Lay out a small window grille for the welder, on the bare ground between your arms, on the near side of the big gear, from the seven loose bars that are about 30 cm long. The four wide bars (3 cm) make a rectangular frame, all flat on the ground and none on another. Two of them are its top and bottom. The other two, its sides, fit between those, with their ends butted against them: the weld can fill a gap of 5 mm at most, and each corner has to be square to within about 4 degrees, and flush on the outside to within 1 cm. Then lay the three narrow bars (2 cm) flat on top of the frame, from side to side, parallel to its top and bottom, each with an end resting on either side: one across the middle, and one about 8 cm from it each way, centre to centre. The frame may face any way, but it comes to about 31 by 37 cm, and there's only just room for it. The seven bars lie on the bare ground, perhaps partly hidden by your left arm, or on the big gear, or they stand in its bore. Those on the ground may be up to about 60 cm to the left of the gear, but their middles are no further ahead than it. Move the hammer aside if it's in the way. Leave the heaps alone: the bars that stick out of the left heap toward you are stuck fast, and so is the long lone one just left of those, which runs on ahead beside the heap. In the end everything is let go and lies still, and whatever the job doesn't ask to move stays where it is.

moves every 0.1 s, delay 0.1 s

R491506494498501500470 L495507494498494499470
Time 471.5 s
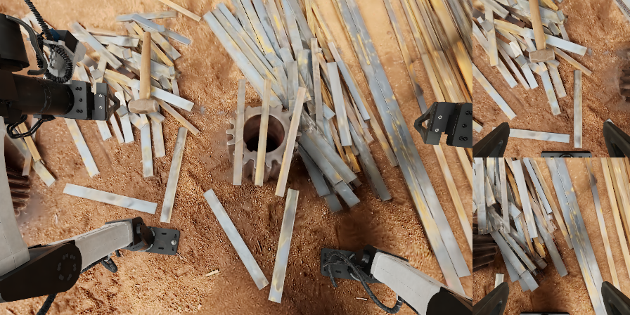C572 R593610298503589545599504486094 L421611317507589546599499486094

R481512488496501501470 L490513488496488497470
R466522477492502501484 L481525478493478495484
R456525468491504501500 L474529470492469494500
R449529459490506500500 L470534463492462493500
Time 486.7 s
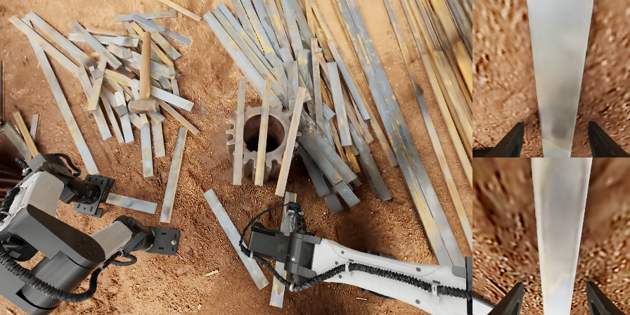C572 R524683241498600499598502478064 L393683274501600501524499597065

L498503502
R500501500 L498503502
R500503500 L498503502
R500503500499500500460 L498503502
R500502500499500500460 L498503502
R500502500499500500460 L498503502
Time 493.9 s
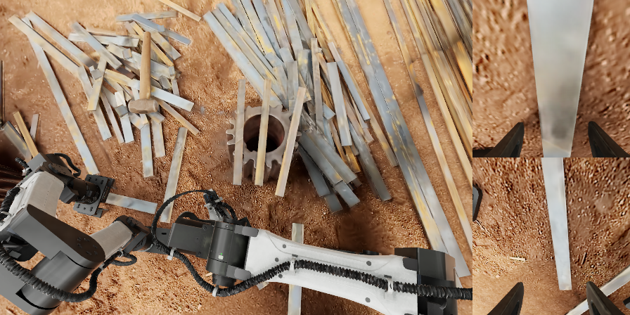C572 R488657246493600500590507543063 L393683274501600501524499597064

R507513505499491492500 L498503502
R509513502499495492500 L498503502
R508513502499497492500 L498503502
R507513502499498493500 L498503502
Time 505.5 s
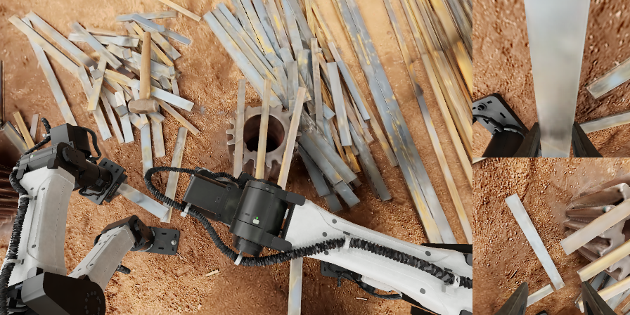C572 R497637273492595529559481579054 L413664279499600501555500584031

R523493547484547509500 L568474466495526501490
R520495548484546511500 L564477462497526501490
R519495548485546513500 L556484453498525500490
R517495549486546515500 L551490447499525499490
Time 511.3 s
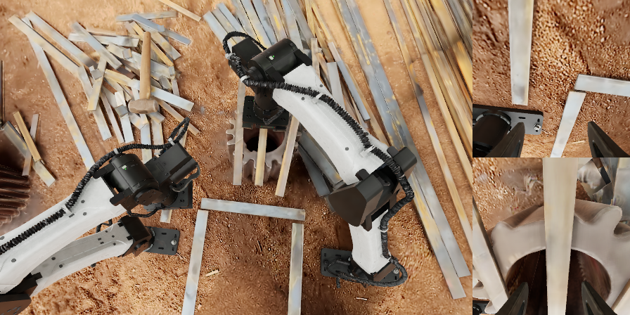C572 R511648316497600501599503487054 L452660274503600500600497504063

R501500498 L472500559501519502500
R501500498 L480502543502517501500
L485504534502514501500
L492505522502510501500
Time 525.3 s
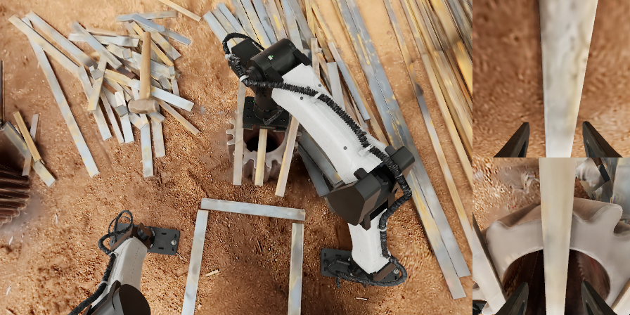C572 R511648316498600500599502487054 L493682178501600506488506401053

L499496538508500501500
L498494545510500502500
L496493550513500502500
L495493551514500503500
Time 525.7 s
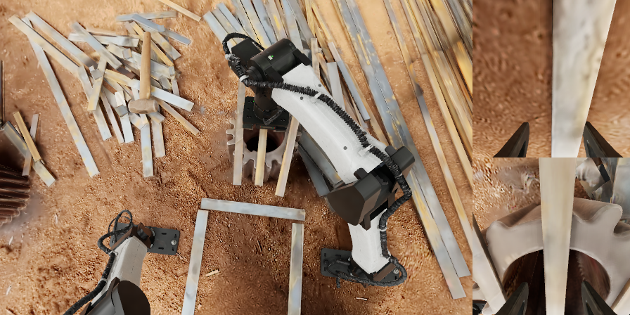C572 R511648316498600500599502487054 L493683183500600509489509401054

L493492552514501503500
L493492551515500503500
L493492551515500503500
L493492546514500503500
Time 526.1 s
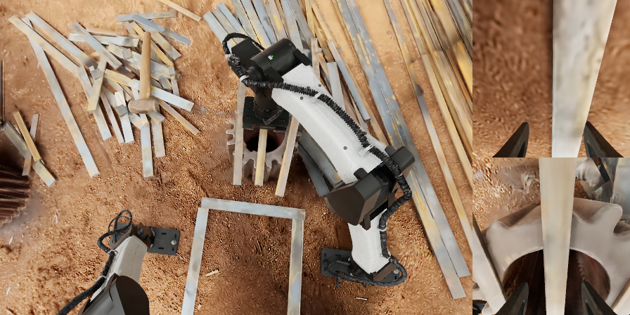C572 R511648316498600500599502487054 L493683186500599510489510401054

L493492545514500503500
L493492545514500502500
L493492545514500502500
L493492544514500502500
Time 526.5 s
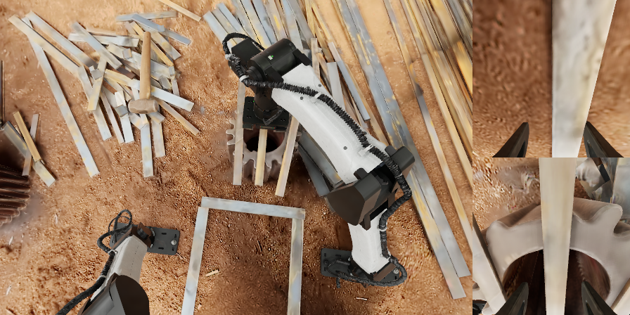C572 R511648316498600500599502487054 L494683186500599510489510401054

L493492544514500503500
L493492544514500503500
L493492544514500503500
R500500500500500500460 L493492543514499503500
R500500500500500500460 L493492543514499503500
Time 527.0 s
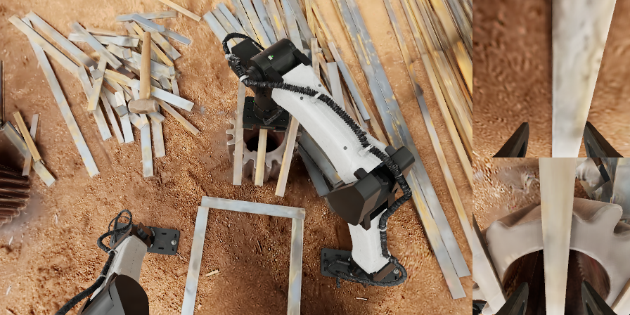C572 R511648316498600500599502487045 L494683186500599510488510401054

R500500500500500500465 L493492543514499503500
R500500500500500500482 L493492543514499503500
R500500500500500500482 L493492543514499503500
R500500500500500500482 L493492543514499503500
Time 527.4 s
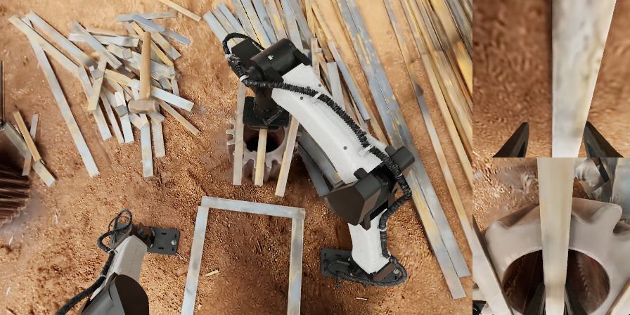C572 R512648316498600500599502487018 L494683186500599510488510401054

L493492543514499502500
L493492543514499503500
L493492543514499503500
L493492543514499503500
R500493501502500502490 L493492543514499503500
R500485502505500503490 L493492543514499503500
R499468496508499507490 L493492543514499502500
R498451489511497510490 L493492543514499503500
R494437470513489513490 L493492543514499503500
R489426452514481515490 L493492543514499503500
R479442433510469511490 L495493528510499502500
R472463424506461507490 L497495513505499501500
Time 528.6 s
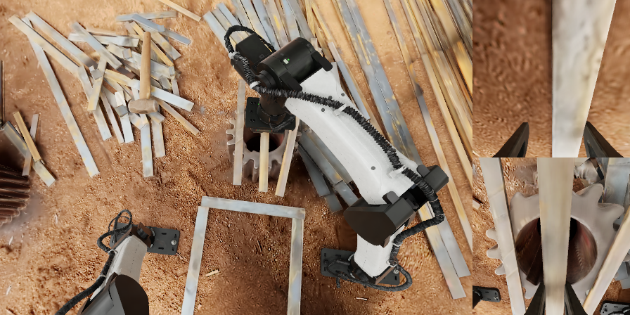C572 R511635308491599509599509496019 L494683186500599510488510401054

R472492421501457500490 L499496504503500501500
R475509423499457497490 L500497494500500500500
R481516425500458498490 L500497495
R484516427501458501490 L500499497
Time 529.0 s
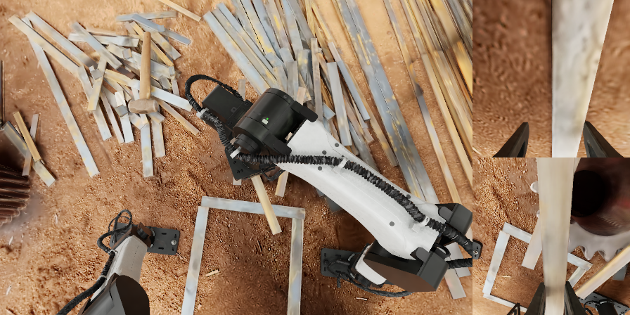C572 R501636283494600503593504537019 L494682186500599511489511401054

R488517431503459504490 L499487499
R488520434503460506490 L500475500
R490527436502462507490 L499452496498499497500
R491531439502463507490 L497435493497498493500
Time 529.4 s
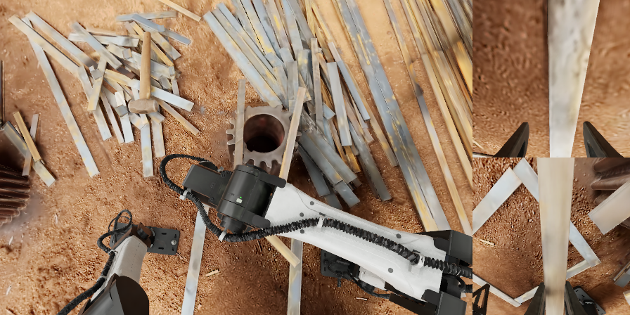C572 R498647259500600498569501572019 L495678185500599511489511401054

R491535441502464507490 L495416494495497488500
R490537442501465508490 L495400495492497483500
R489537449501469509490 L496394502490495480500
R489536455501472509490 L495396509490494479500
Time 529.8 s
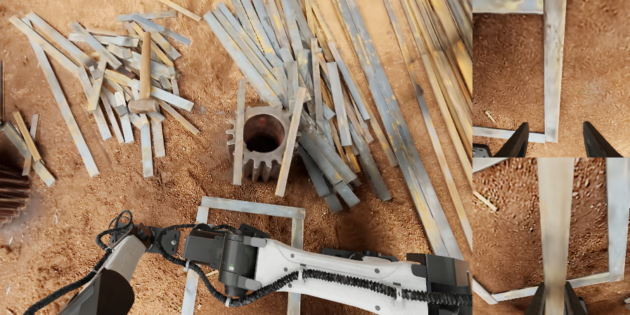C572 R499663238505600498538500592019 L495656180512599505491506401054

R488531467500479509490 L495401516491494479500
R487529475500484509490 L495404519491493478500
R488527486500491507490 L496405525489493477500
R491526493500494506490 L496405530488492476500
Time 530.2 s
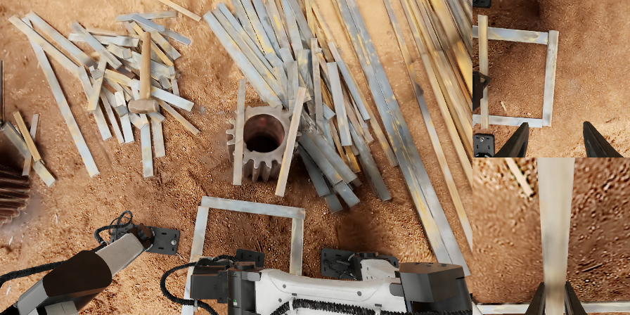C572 R498674226502600499518501598018 L495626182533594495496496400054

R492520497500497505490 L498408542487491476500
R493514498500497505490 L500411550486489476500
R494509498500498504490 L503423564487487478500
R495506499500498504490 L507432576488484480500
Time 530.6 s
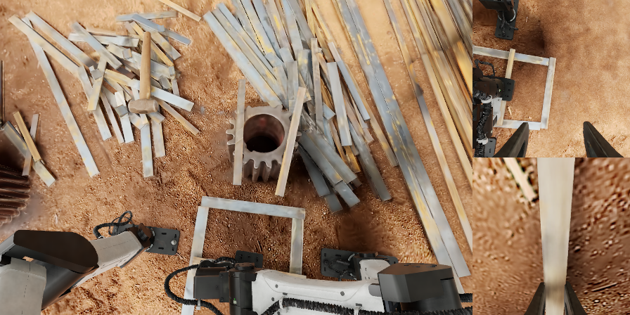C572 R497680226501600499516501599019 L494600192553584487502483401054

R498504499500498503490 L508449585490481485500
R499503499500498502490 L508460587492481488500
R500502499 L506478586493480493500
L505490581493481497500
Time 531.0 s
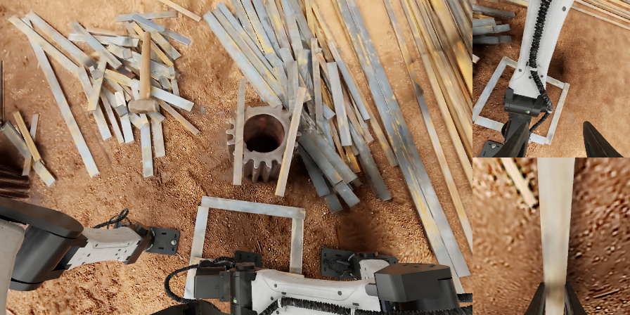C572 R496681226500600499516501599019 L498586221565576497526474407054

L503504577492481501500
L503514573492481504500
L503522570491480506500
R498498499 L503525568491480506500
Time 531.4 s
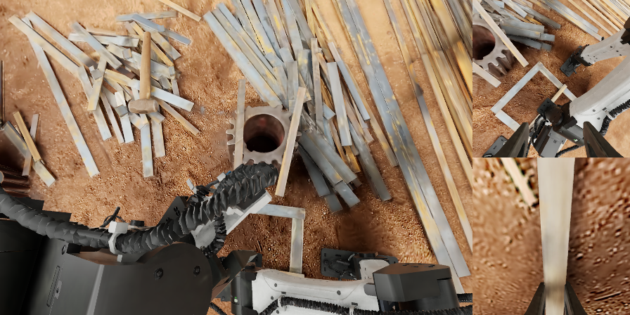C572 R497682226500600499515501599019 L499589252559579514557471423054

R499498499 L503531567490479507500
R499498499 L504537567489479509500
R499498499 L502540567489478508500
R500498499 L499541568489478507500
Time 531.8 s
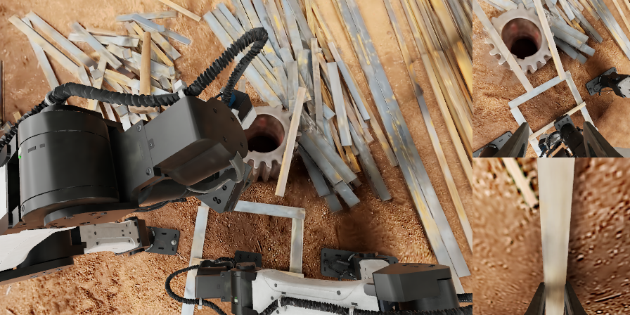C572 R496682225499600499515501599019 L497600277542588523581475448054

R500498499 L495543567489478505500
R500498500 L495543568489477503500
R500498500 L497538559491480500500
R500498500 L500533551493482498500
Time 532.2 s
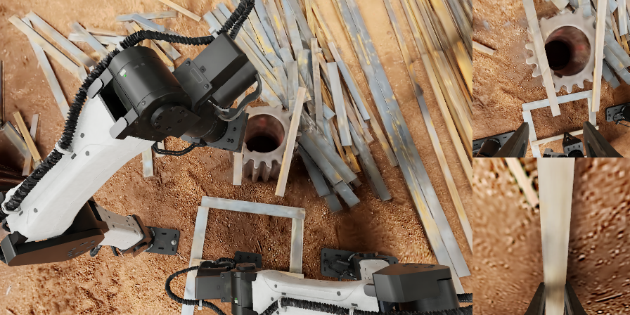C572 R496682225499600499514501599019 L491615299522595522596484475054

R500498500 L503523536496487496500
R500498500 L504516527497491495500
R500498500 L506509517499495494500
R499498500 L507504511499497494500
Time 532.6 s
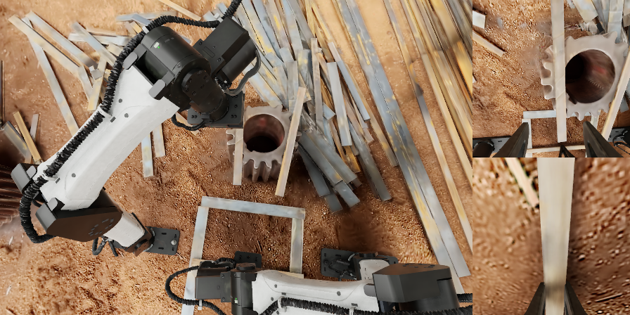C572 R496682225499600499514501599019 L489623310515597519599487490054

R499498500 L508502506500499494500
L508501505500499494500
L508501505500499494500
L508501505500500494500
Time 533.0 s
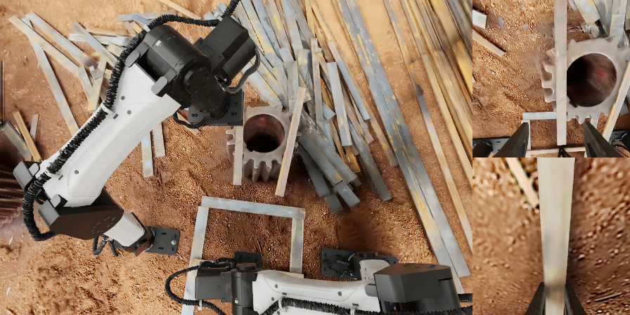C572 R496682225499600499514501599019 L489624311515597519599486492054

L507501505500500495500
L504500504500500496500
L503499502
hold
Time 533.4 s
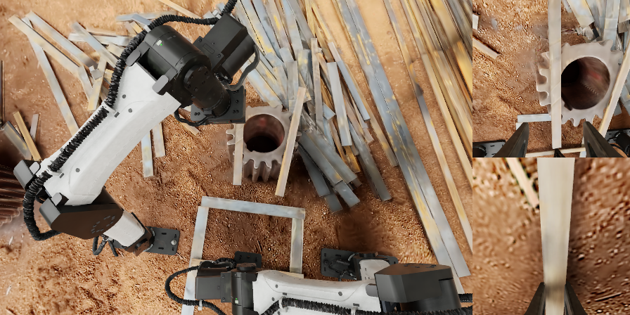C572 R496682225498600499514501599019 L491624312519596519598482492054

hold
L499498499
L499499499
L498499499
L498499499
L499499499
L499498499
L499498499
L499498499
L499498499
L499499499
L499499499
L499499499
L499499499
L499499499
L500506500497500504500
R499500501 L501513500493500507500
R499500501501500501536 L506523505491500509500
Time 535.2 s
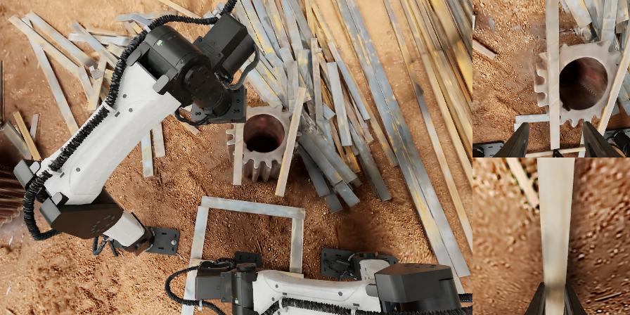C572 R496682225498600499514501599019 L491624312520596518598482492054

R499500501501500501536 L511536509489500511500
R499500501500500500529 L510542508488500511500
L508542506489500511500
R500496499 L506533504491500508500
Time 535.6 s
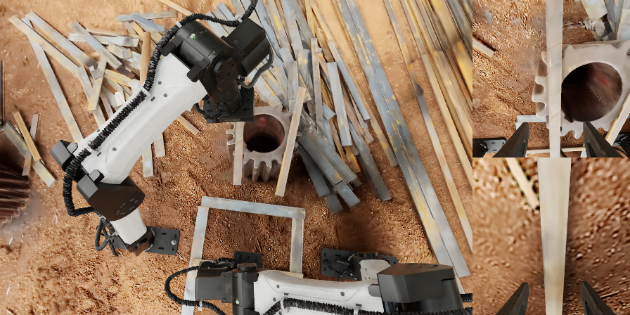C572 R496681225498600499514501599053 L494633315511599510599490494054

R500491499 L506527504493500507500
R503476503500501499500 L504521502495500505500
R510464507500503498500 L502519500496500505500
R529455524499513496500 L501516499496500504500
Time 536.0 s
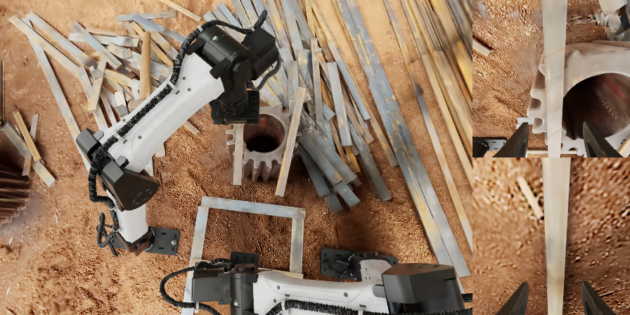C572 R493677225494600499514502599053 L495640316506600505600495494054

R546452540498522493500 L501518500496500504500
R562459554497531490500 L501520499496500504500
R569466555496534489500 L501521499496500504500
R572472551495534488500 L501521499496500504500
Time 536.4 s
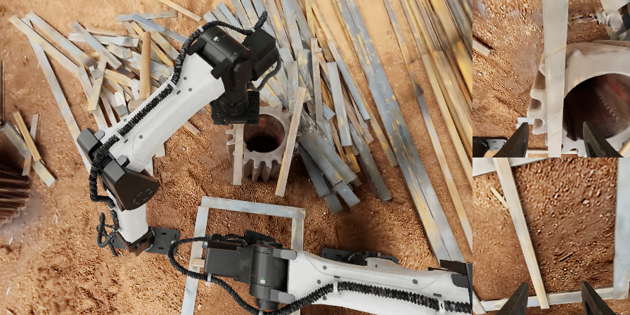C572 R501661240490599501536503593053 L495641316505600504600495494054

R573476548494534489500 L501519500497500503500
R574477545493535490500 L502517500497500503500
R572476542493535492500 L502516500497500503500
R563479533493529493500 L503513501
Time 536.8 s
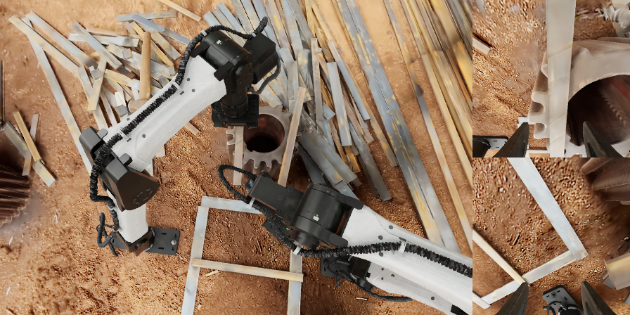C572 R522652261494600503571502571053 L495643316503600502600497494054

R553483524493523494500 L503512501
R539490511493515495500 L503513501
R530494504493509495500 L502511501
R519498497493504496500 L501507501
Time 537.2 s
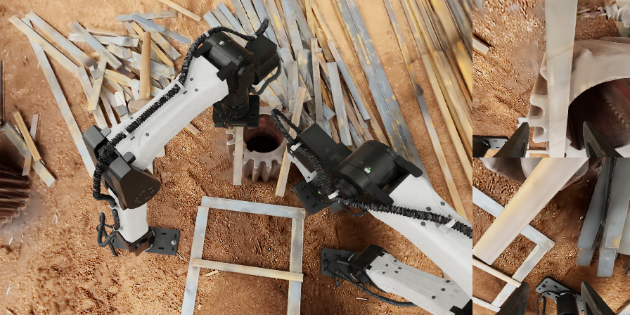C572 R537645273497600504588501547053 L495645316502600501600498494054

R513500494494501497500 L501503500
R508501492494499497500
R507502491494499497500
R506502491494499497500
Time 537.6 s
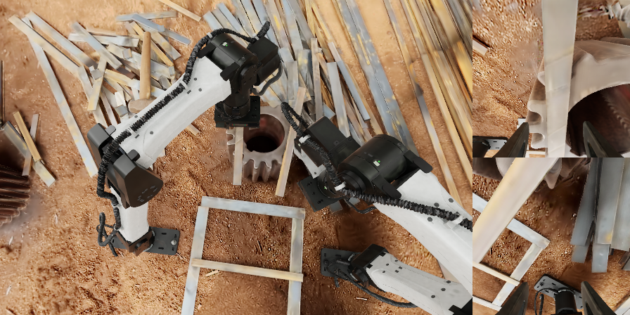C572 R540645274497600503590501545053 L495646316501600500600499494054

R506502492495499497500
R505502493495499498500
R503502495496499499500
R501502497
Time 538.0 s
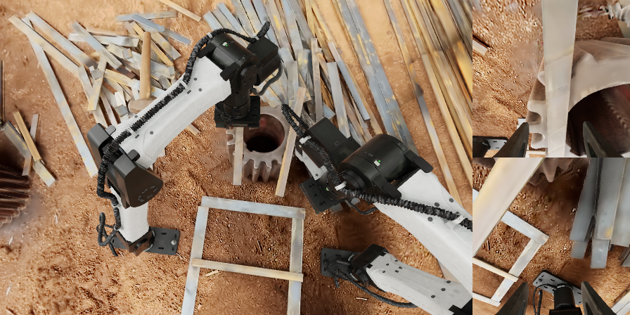C572 R541645272499600500589500545053 L495646316501600500600499494054

hold
hold
R498501500
hold
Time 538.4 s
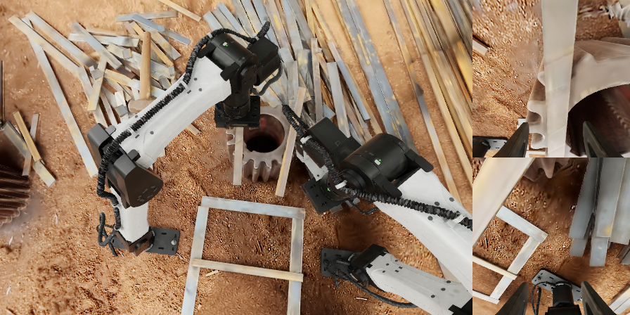C572 R542645272500600499589500546053 L495646316501600500600499494054

hold
hold
hold
hold
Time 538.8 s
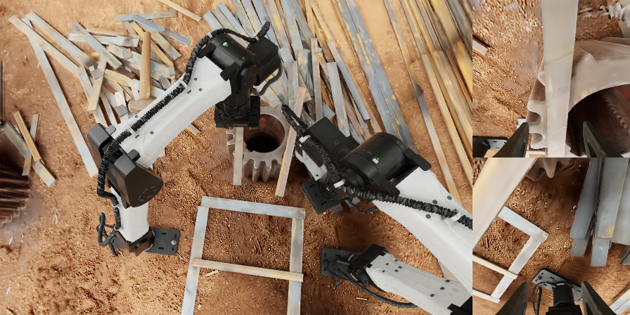C572 R541645272500600498589501546053 L495646316501600500600499494054

R496494509502507501500
R493488519503513502500 L500501500
R488477534505524505500 L500501500500500500460
R485471544506533507500 L500501500500500500460
R482466552507541509500 L500501500500500500465
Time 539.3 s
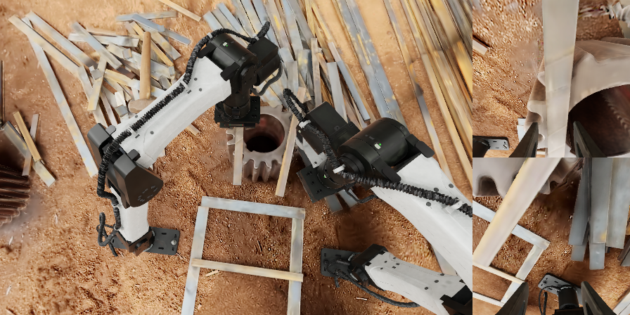C572 R539640279496600502594503535053 L495646316501600500600499494027

R481464555507545510500 L499500500500500500481
R484469548506543510500 L499500500500500500482
R487475540504539509500 L499500500500500500482
R493484527502531507500 L500492501502500498490
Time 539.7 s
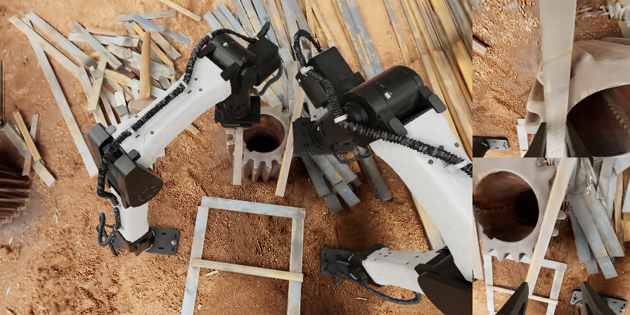C572 R533628298488598515599512499053 L495646316502600500600498494019

R495490520501524505500 L501484502504500497490
R499496511500516503500 L497467495506502494490
R500499506500511501500 L494450489509504490490
R501501503500507500500 L486435469511512487490
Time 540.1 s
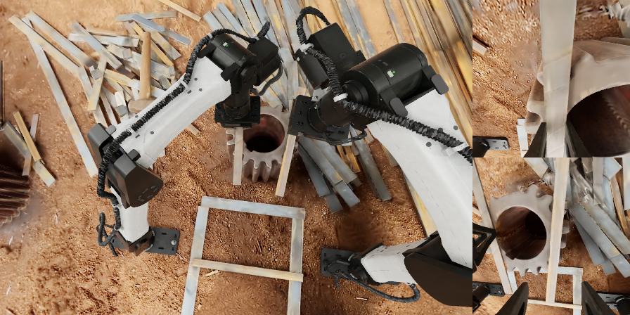C572 R531624303486597519596517479053 L495646316502600501600498494019

R501501503500505500500 L478423449512519485490
R500501503501504500500 L473433430511529488490
R500501504501504500500 L472451422509536491490
R500501504501503500500 L471478418504540497490
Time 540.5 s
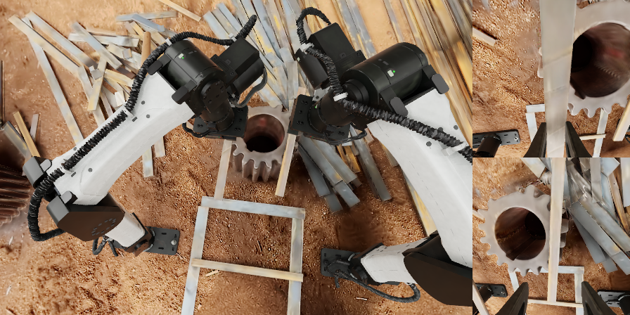C572 R531624303487597518596517476053 L489630301512599509597490478019

R500501503 L472494420502542500490
R500500503 L475504423502543501490
R500500502 L477509424502545501490
L484517429501545500490
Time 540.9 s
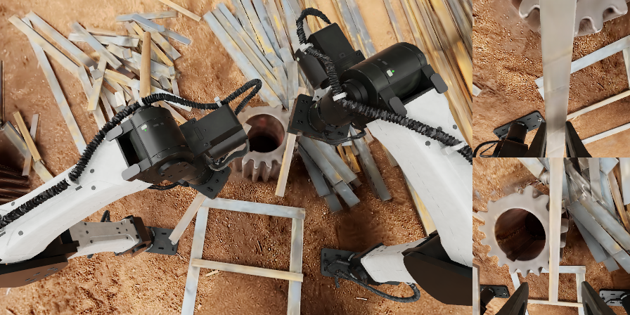C572 R531624303487597518595518474053 L480632275510599503580494440019

L492524437501545500490
L508535449501544500490
L524542458500544498490
L544546472501541495490
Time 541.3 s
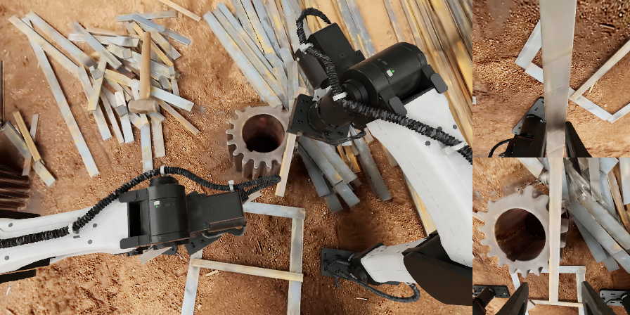C572 R532624303487597518595518474053 L475644253500600498544498410019

L558550481500540494490
L564549490500535492490
L563545495500532491490
L552536497500526490490
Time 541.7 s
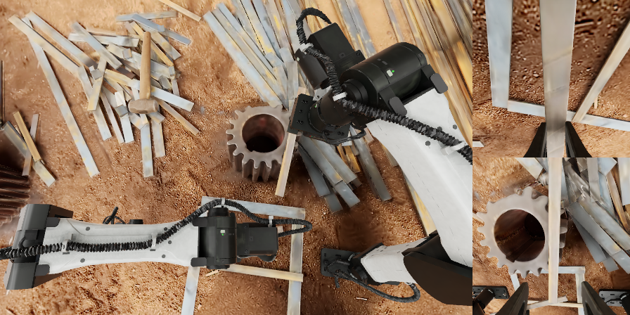C572 R532624303487597518595517474053 L488664246494600498510498400019

L543530498501522490490
L530522499501515491490
L521518499501511492490
L515512500500507493490
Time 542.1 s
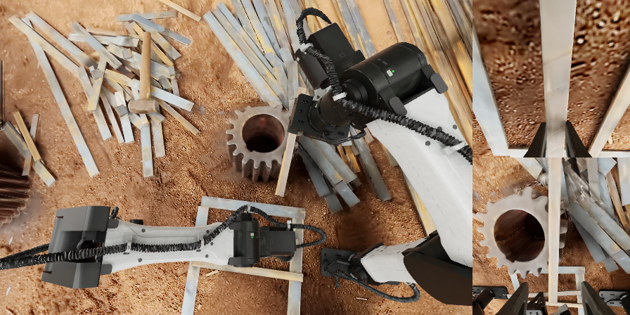C572 R532624303488597518595517474053 L497676245497600498493498400019

L512507500500505494490
L511502500500504495490
L510500500501503495490
L508498500501503496490
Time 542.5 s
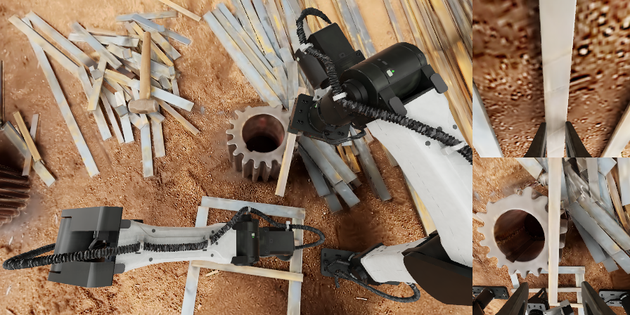C572 R532624303488597518595517474053 L499680245500600498490498400019

L506497500501503497490
L506496500500503497490
L505495500500503498490
L505495500500503498490
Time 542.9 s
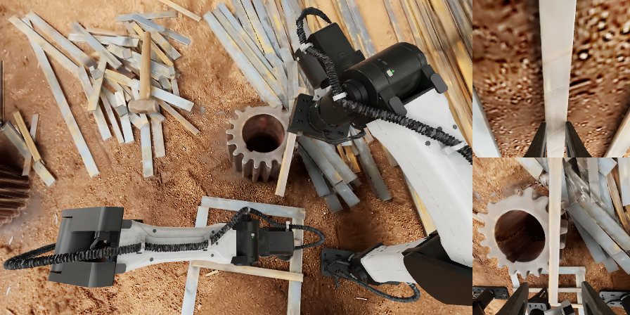C572 R532624304487597519595517474053 L499681245501600498490498400019

L505495500501503498490
L505495500500503498490
L505495500500502498490
L505495500
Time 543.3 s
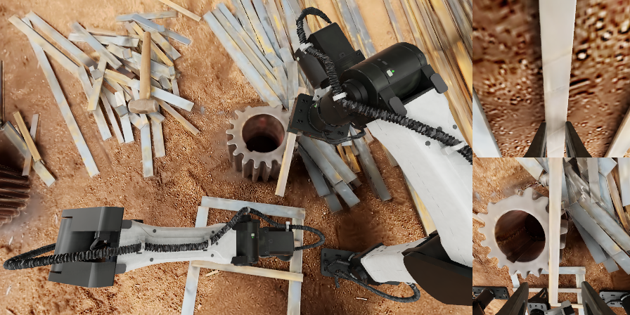C572 R532624304487597519595517474053 L499681245501600498489498401019

L505495500
L505495500
L505496500
L504496500
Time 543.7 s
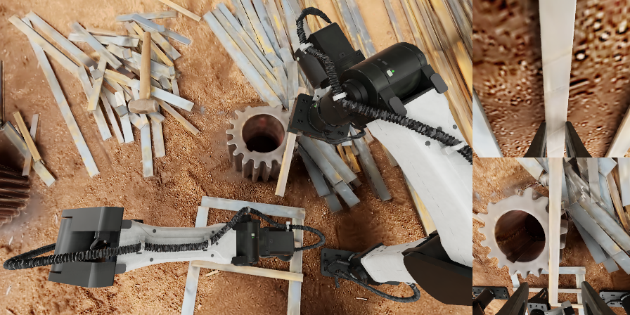C572 R532624304487597519595517474053 L500681245501600498487498401019

L502497500
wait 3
R500508502496500498500 L500499501
R499515503492500496500 L500499502501500499490
R496526507489500494500 L500499502501500499536
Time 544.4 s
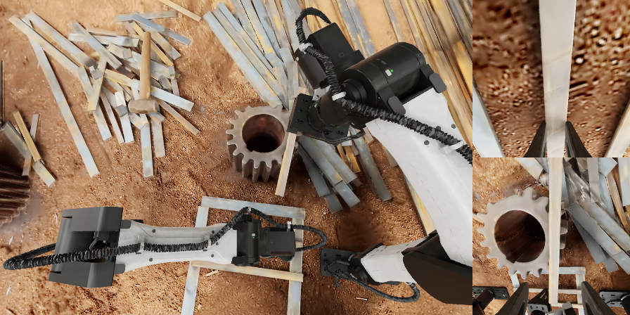C572 R531625304488598518595516473053 L501680245502600498487498401019

R495530509487500493500 L500499501501500499536
R495529509489500494500 L500499501501500499528
R496527508490500494500
R499522503492500496500 L500494501
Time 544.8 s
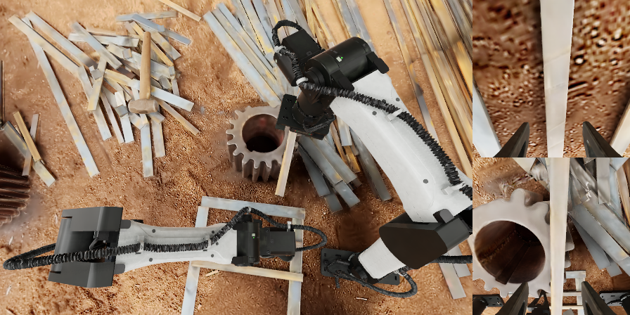C572 R529637309495600506596507472053 L501680245502600498487498401053

R500518501494500497500 L501489500
R501512498497500498500 L497474504501498500500
R502511497 L491462507500496502500
R503511496 L472453523500488504500
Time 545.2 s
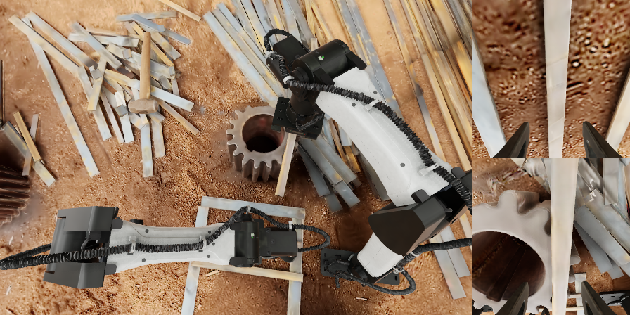C572 R528643310497600501596503472053 L503675245506600498487499401053

R502508497 L455450537499480506500
R502505497 L438456550498472509500
R502504497 L432461552497468510500
R503503496499500500500 L429468548496467510500
